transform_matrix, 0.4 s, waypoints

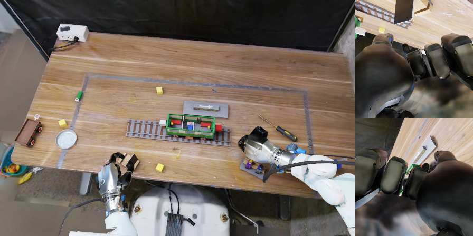R 441 -236 174, 62 0 -79, -9 -99 -7, 19, tips 37 -142 241, 38 -170 241, 32 -137 144, 51 -142 133, 63 -144 118. L 334 219 113, 71 -29 -64, 45 89 10, 23, tips -40 149 234, -41 182 234, -17 148 143, 1 156 132, 19 161 122. Camera 32 1 1135, 43 4 -90, 9 -100 0
right matrix: 0.781 -0.093 0.617 0.441 -0.115 -0.993 -0.004 -0.236 0.614 -0.068 -0.787 0.174; gripper: 0.019; thumb: 0.037 -0.142 0.241; index: 0.038 -0.170 0.241; middle: 0.032 -0.137 0.144; ring: 0.051 -0.142 0.133; little: 0.063 -0.144 0.118
left matrix: -0.544 0.450 0.709 0.334 0.359 0.888 -0.288 0.219 -0.759 0.097 -0.644 0.113; gripper: 0.023; thumb: -0.040 0.149 0.234; index: -0.041 0.182 0.234; middle: -0.017 0.148 0.143; ring: 0.001 0.156 0.132; little: 0.019 0.161 0.122

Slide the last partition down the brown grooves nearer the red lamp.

right matrix: 0.374 -0.261 0.890 0.377 -0.238 -0.954 -0.180 -0.427 0.896 -0.145 -0.419 0.167; gripper: 0.022; thumb: 0.037 -0.143 0.241; index: 0.038 -0.169 0.240
left matrix: -0.543 0.449 0.709 0.333 0.356 0.888 -0.289 0.218 -0.760 0.095 -0.643 0.112; gripper: 0.022
